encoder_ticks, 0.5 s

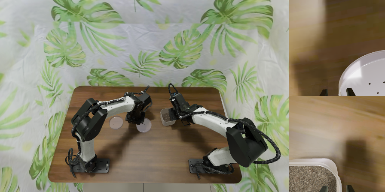R joints 34 83 44 -23 10 17, 286 -152 62, 47 11 -87, 24 -97 1, 20. L joints -44 110 71 -53 0 -34, 238 76 23, -1 1 -100, -18 -98 -1, 20. Camera -143 8 919, 54 2 -84, 1 -100 -2
2433,2992,2544,1783,2162,2246,20,1543,3294,2857,1450,2050,1661,20

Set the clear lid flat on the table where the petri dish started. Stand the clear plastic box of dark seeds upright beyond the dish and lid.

2424,2994,2547,1787,2146,2230,19,1541,3302,2854,1462,2048,1654,19
